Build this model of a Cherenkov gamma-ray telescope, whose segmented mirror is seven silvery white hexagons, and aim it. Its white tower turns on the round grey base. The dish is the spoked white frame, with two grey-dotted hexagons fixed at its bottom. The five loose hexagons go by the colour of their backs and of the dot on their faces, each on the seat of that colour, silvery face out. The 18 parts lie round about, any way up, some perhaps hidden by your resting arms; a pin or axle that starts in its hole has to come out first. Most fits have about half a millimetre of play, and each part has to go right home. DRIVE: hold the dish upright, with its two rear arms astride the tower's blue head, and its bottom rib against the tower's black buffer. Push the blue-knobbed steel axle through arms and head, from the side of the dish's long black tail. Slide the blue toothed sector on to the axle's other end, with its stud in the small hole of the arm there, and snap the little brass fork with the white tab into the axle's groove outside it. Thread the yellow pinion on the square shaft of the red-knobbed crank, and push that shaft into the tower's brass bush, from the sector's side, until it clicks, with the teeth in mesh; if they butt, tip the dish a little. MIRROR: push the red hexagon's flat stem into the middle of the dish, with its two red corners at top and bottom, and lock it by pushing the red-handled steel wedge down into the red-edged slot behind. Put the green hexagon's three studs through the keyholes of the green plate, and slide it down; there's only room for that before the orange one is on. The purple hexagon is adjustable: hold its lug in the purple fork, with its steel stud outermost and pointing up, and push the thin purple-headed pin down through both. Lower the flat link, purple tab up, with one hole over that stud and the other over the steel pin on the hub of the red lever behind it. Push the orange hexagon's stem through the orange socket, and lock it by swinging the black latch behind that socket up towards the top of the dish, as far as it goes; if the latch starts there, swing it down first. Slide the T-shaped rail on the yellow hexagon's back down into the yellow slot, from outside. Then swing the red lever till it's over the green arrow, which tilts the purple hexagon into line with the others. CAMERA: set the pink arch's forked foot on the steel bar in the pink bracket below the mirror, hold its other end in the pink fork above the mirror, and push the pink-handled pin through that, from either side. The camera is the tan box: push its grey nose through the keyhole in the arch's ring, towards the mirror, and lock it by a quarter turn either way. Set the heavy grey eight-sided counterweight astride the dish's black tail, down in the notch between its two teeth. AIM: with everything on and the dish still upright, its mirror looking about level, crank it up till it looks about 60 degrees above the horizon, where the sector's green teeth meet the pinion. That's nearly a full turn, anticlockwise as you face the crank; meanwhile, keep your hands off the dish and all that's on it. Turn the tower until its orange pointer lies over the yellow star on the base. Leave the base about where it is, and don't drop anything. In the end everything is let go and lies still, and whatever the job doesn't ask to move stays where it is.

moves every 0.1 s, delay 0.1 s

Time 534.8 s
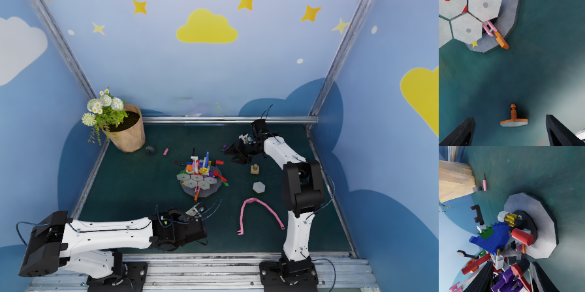C550 R505685392427565521564576488037 L457694320494583555566544439078

R515523542547484478500 L466513471482482511500
R515522543547484477500 L473511479487487509500
R515521544547485475500 L478509486490490508500
R514521543546486474500 L481511492493494506500
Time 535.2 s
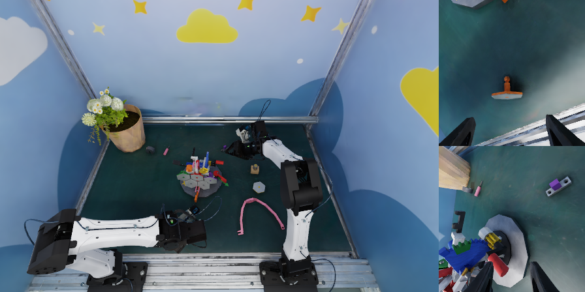C550 R508690401433566534574563524037 L451697315482589543571542443078

R514521543545487474500 L483514497495496506500
R511520540540488476500 L484511498496498505500
R510519537536490477500 L487508497497499504500
R507517532530493481500 L490505496497500503500
